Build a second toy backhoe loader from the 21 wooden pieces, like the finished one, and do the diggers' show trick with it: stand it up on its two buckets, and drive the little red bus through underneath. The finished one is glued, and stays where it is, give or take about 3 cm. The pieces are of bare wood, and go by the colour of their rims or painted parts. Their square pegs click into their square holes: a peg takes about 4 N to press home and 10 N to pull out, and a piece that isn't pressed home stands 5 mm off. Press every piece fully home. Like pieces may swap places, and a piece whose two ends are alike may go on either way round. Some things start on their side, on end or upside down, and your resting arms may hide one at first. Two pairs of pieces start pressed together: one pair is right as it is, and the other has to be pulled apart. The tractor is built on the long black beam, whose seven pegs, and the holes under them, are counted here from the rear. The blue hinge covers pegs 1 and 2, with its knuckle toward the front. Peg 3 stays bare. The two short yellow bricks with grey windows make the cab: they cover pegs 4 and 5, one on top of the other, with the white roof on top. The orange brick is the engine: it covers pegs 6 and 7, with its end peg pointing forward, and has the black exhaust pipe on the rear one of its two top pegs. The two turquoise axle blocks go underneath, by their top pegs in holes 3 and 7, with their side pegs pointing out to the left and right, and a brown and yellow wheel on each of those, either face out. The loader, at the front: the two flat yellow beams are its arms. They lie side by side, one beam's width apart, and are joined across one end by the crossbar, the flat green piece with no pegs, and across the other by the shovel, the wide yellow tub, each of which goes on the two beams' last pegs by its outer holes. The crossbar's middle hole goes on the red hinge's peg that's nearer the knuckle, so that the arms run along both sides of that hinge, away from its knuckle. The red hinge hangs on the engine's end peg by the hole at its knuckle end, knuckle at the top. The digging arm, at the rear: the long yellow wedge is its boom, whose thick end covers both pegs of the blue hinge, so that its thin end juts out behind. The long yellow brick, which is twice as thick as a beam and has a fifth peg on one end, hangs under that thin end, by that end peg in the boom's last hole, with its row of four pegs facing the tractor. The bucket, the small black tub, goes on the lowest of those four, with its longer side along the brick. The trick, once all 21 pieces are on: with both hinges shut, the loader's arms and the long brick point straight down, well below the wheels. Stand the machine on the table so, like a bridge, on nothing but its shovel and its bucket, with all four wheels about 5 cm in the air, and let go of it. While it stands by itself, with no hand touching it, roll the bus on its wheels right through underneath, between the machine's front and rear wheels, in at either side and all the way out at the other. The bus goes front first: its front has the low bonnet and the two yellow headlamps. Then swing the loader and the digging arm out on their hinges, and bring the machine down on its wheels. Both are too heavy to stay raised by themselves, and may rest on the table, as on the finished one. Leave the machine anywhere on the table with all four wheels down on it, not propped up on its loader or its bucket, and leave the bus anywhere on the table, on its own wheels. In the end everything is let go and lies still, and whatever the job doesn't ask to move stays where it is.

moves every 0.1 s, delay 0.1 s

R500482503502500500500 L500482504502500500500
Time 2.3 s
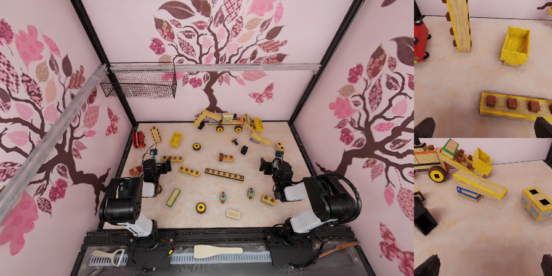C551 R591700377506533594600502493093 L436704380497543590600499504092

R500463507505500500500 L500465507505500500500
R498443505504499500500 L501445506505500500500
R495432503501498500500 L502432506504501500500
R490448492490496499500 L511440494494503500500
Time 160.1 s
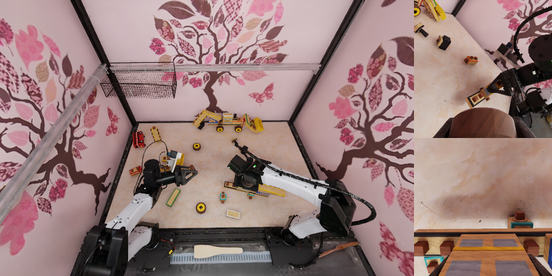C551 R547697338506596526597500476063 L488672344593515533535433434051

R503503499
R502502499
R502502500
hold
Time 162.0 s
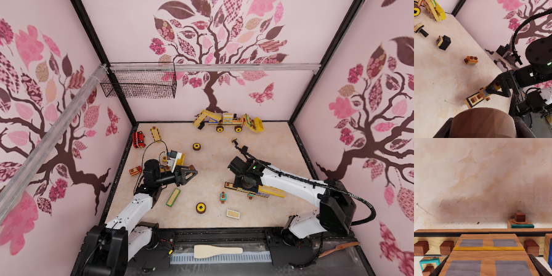C551 R548699338507596526597500475063 L488672344593515533535433434051

R499510499498500500490
R499513496496500500490
R498516492494500500490
R498516492494500500490
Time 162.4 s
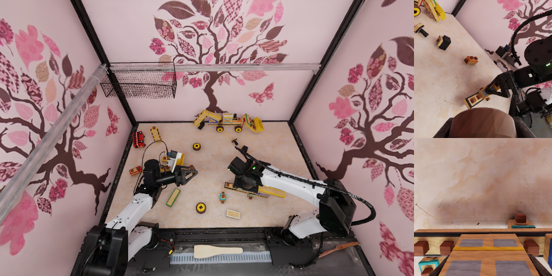C551 R548700338507596526597500475063 L488672344593515533535433434051

R498514493494500500490
R498513493494500500490
R498511493494500500490
R498511493494500500490
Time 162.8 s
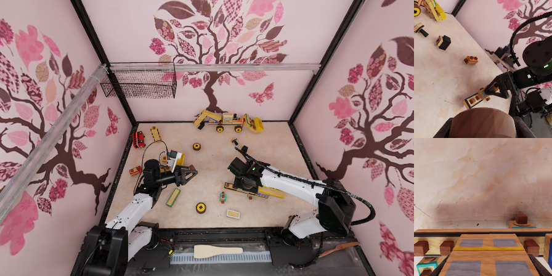C551 R548700338507596526597500475063 L488672344593515533535433434051

R498511493494500500490
R498511493494500500490
R498511493494500500490
R498511493494500500490
R498511493494500500490
R498511493494500500490
R498511493494500500490
R498511493494500500490
R498504498497500500490
R498498502500500500490
R498496502
R499494501
R499494501
R499494501
R499494501
R499494501
R498494502
R498496502
R499498501
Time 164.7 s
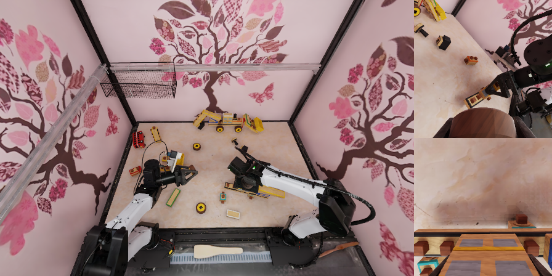C551 R548699338507596526597500475063 L488672344593515533535433434051

hold
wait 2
R497484503502500501490
R495467507505500503490
R490465495505496503490
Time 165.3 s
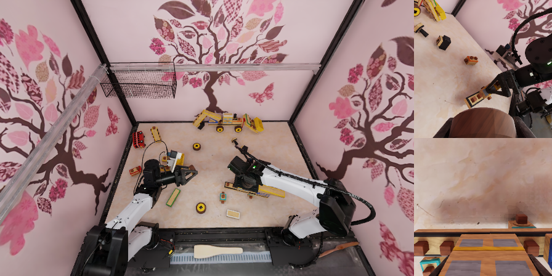C551 R547696339506596527597501475063 L488672344593515533535433434051

R488472482503492502490
R494488478500492499490
R495501475498492497490
R495507478498494497490
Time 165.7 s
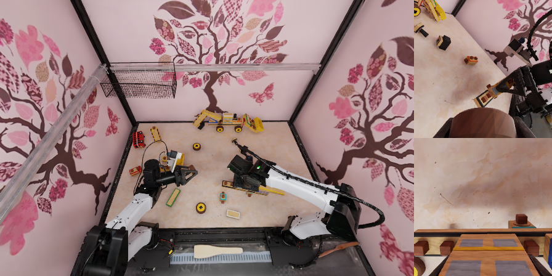C551 R544689335502595530598503482063 L488672344593515533535433434051

R495508479498494497490
R498514484498496497490
R503517491498499497490
R504519495
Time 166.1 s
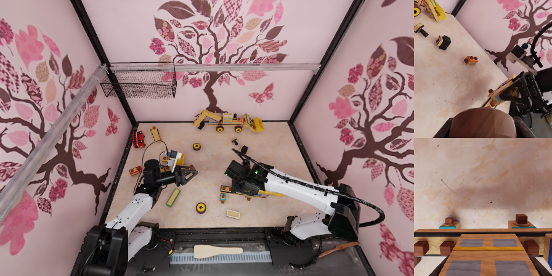C551 R542690330503596528599501487063 L488672344593515533535433434051

R501517497
R499515498
R498514497499499499490
R498514495
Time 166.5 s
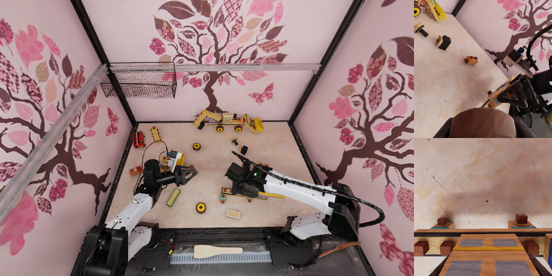C551 R543693330503596528599501487063 L488672344593515533535433434051

R498513494
R498513494498499498490
R498511494498499498490
R498511495498498498490
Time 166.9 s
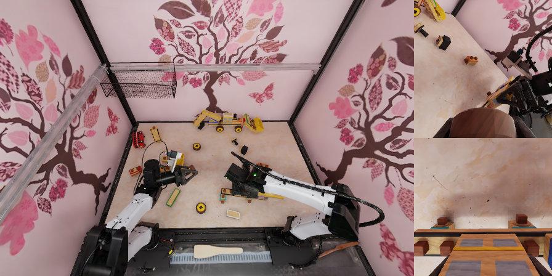C551 R543694330503596528599501487063 L488672344593515533535433434051

R498511494498498499490
R498511494498498499490
R498511494498498498490
R498511494498498498490
R498511494498498498490
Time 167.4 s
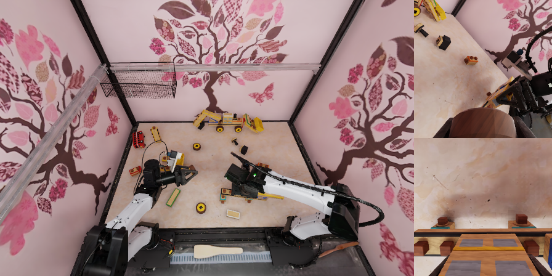C551 R542694329503596528599501487063 L488672344593515533535433434051

R499511495498499498490
R500509496
R500506497
R499502498
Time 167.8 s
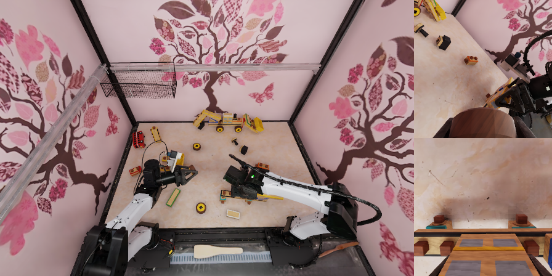C551 R542696328504596527599499488063 L488672344593515533535433434051

hold
hold
hold
hold
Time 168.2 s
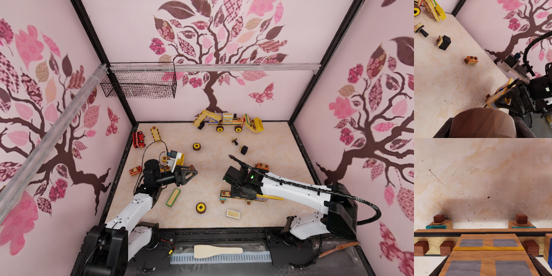C551 R542696328504596527599499488063 L488672344593515533535433434051

hold
R500500498
R500501498500499500490
R500502498
R500502498
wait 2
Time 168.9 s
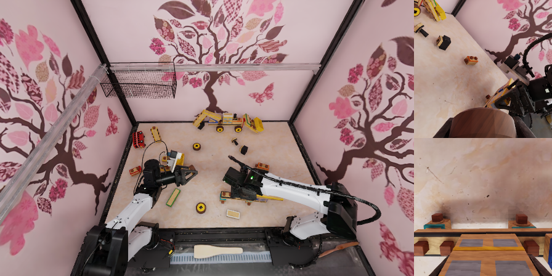C551 R542697327504596527599499489063 L488672344593515533535433434051

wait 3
R500500500
hold
R500501500
hold
hold
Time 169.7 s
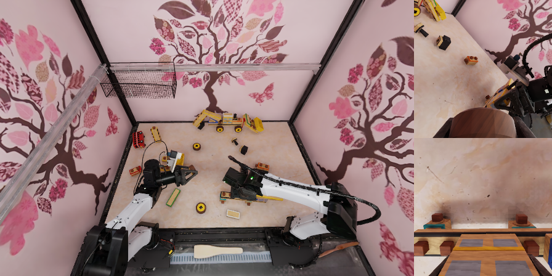C551 R542698327504596527599499489063 L488672344593515533535433434051

R500500500
hold
R500501500
hold
hold
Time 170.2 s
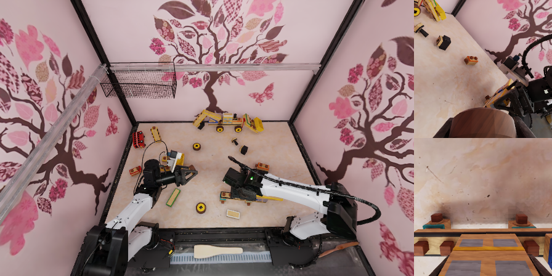C551 R542698327504596527599499489063 L488672344593515533535433434051

R500501500
hold
hold
R501501500
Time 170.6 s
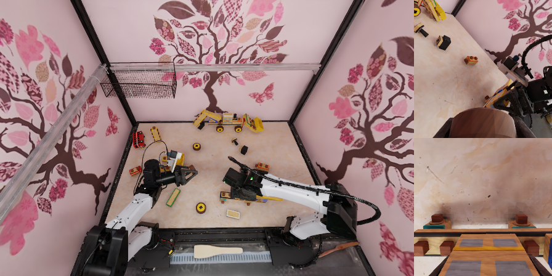C551 R542698328504596527599499489063 L488672344593515533535433434051

hold
R501501500
R500501501
R500501501
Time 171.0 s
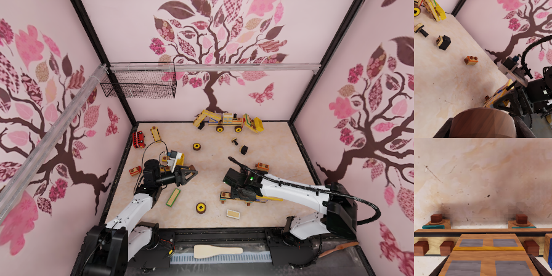C551 R542698327504596527599499489063 L488672344593515533535433434051

R500502500
R500502500
R503507499498499498490
R506511498498499496490
R510514494496499495490
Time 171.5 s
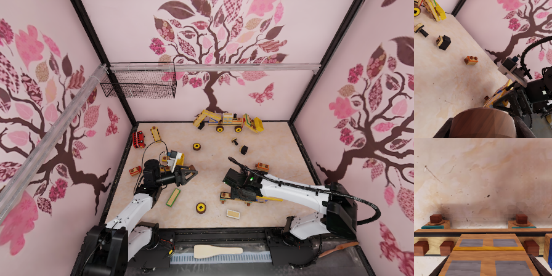C551 R542699327504596527599499489063 L488672344593515533535433434051

R513515491494499493490
R512515491494499493490
R511514490493499493490
R511514490493499493490
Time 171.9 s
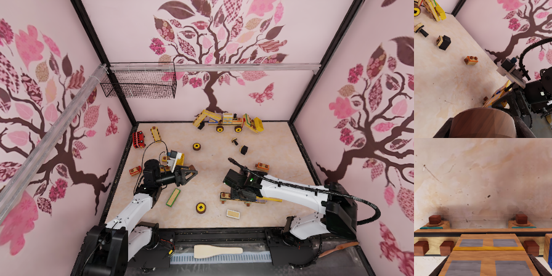C551 R542700327503596527599500489063 L488672344593515533535433434051

R511513490493499493490
R511513490493499493490
R511512490494499493490
R511512491494499494490
R511513491493499493490
R511513491493499493490
R510512490494499494490
R510512490494499494490
R510512490494499494490
R504504497497499498490
R497497503501500501490
R497495503
R497493502
R498493502
R497493502
R498493502
R498493502
R498493503
R498493502
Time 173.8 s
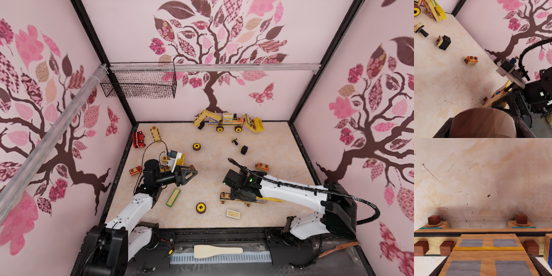C551 R542701327504596527599499489063 L488672344593515533535433434051

R497493503
R496494503
R495495503
R496497503
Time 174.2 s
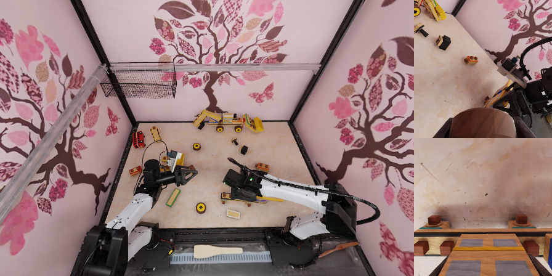C551 R542699327505596526599498489063 L488672344593515533535433434051

R497498502
R498499502
R498500501
R498499501
R498499501
R499500502
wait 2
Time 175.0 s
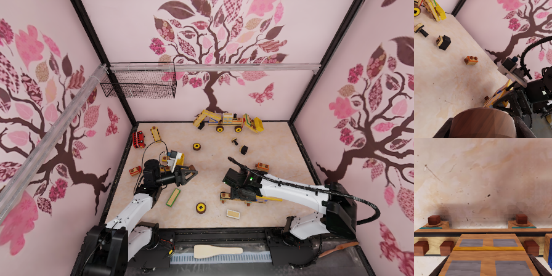C551 R542699327503596527599499489063 L488672344593515533535433434051

hold
hold
hold
R498485503501500501490
R496471506504500503490
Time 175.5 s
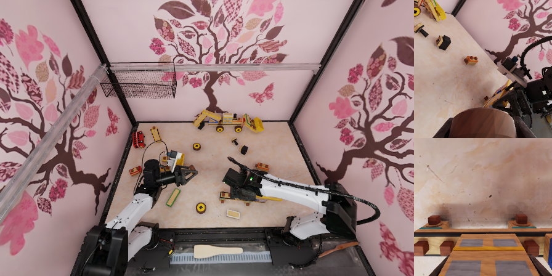C551 R541699328503596527599500490063 L488672344593515533535433434051

R496467506504500504490
R498474503500494502490
R501484499495488498490
R499492497492482497490
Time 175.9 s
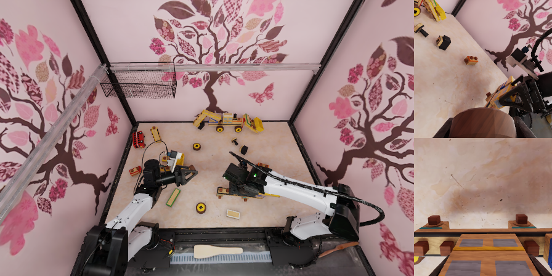C551 R538690330497595530600505492063 L488672344593515533535433434051

R496497496491478499490
R493500494490475500490
R492501494490473501490
R489500494491472503490
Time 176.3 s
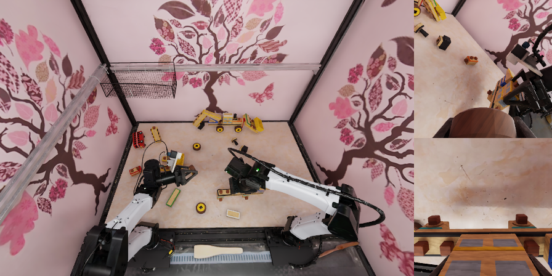C551 R537687329491597522599506514063 L488672344593515533535433434051

R488498495492472504490
R487498494492472505490
R486497495493472506490
R486498494494471508490
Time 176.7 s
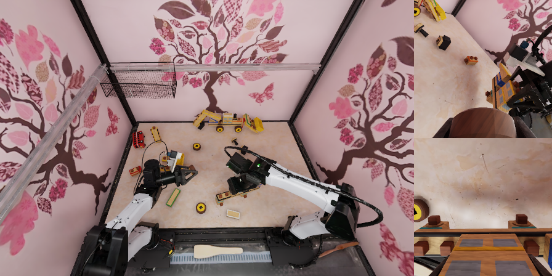C551 R535686329484598514593510536063 L488672344593515533535433434051

R486498494494471508490
R486498494495472509490
R485497494496472511490
R485497493496472512490
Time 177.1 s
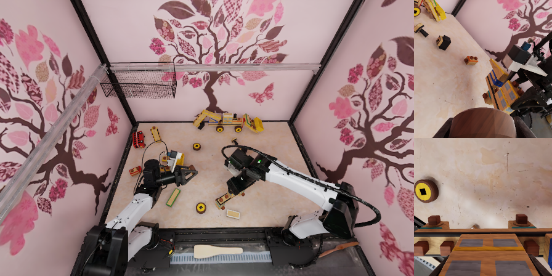C551 R533685328475597505578517560063 L488672344593515533535433434051

R484497493497472513490
R482496494498472514490
R481496494498472515490
R481495494499473517490 L504501490501502503490
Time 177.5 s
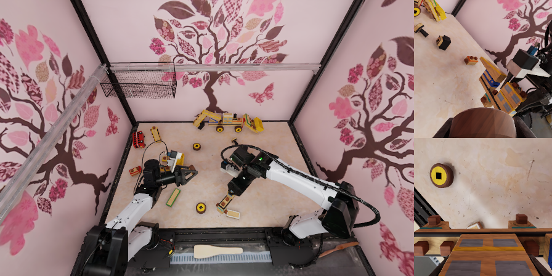C551 R531685327467594497559523577063 L488672344593515533535433434051

R480494495500473518490 L508503479503504506490
R480493495501474519490 L512504468506507511490
R480493494501474519490 L516508461507510515490
R483495494500480516490 L511512471504507514490
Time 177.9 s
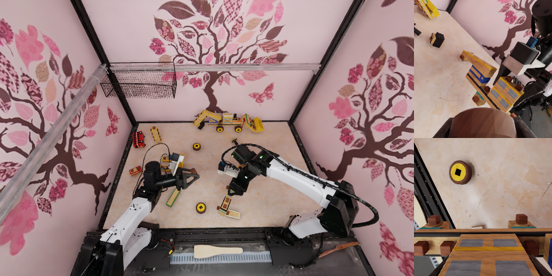C551 R528683327457590491536526589063 L492671335594519528534440427051

R484496494500481515490 L509516472503507516490
R484496493500481516490 L509519471504507518490
R486498494499484514490 L508515475504506516490
R486498493500483516490 L508515472506507517490
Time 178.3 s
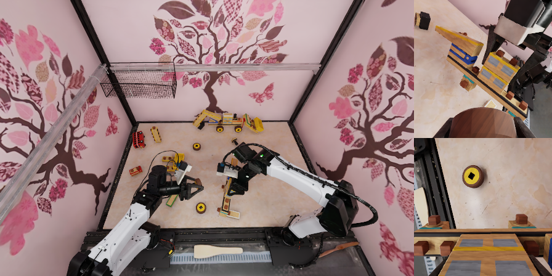C551 R526682327451586487519525595063 L496675324593532518533448421051

R486499492500481517490 L507516472508507518490
R485499491501479519490 L509517468510510520490
R484498491502478520490 L509516467512511520490
R484497491503478520490 L507518471512510521490
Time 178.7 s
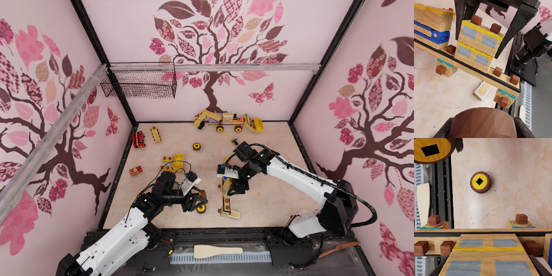C551 R525681326446582483503522598063 L500679314589544511531458414051

R485497491504478521490 L506519474513509521490
R487497491501483517490 L502513486510505515490
R489498491499488514490 L503510491511504513490
R490498492496493510490 L504507493511503511490
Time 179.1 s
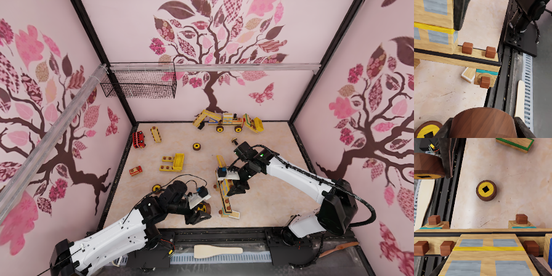C551 R523681326440577479483513598063 L503685304581559505525473407051

R492498492495495509490 L507505490511505510490
R493499492494496508490 L507507496508503507490
R493499492494497507490 L506507504505499505490
R493499493494498506490 L506507507503498503490
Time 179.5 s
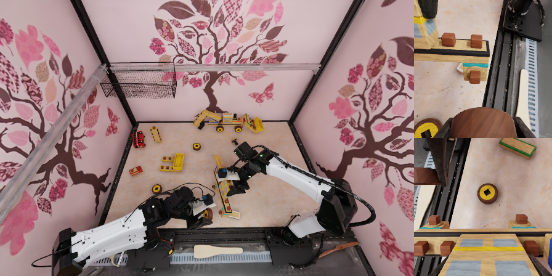C551 R522681326438576478480512597063 L504688299576565503520481404051

R494497494495498505490 L508504506503498501490
R495496495496499505490 L509503505
R497496496497499503490 L508503504
R499498498 L506503503501499499490
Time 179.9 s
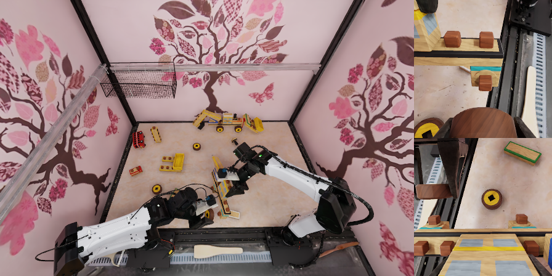C551 R521681324435571474478515596063 L506691300573568504521483404051

L503504502
L502505500
L501504499
L501504499
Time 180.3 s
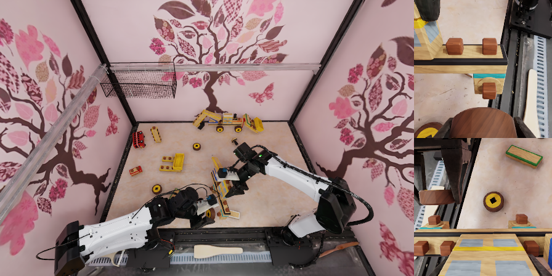C551 R521681324435571473478516596063 L507690301574567505521484404051

L501505499
L501505500499499501490
L501505500
L501505500
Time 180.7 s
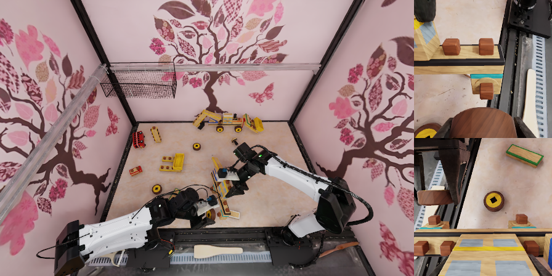C551 R521681324435571473478517596063 L507691300573568504520484403051

L501503500
L501503500
L501503501
L500503501
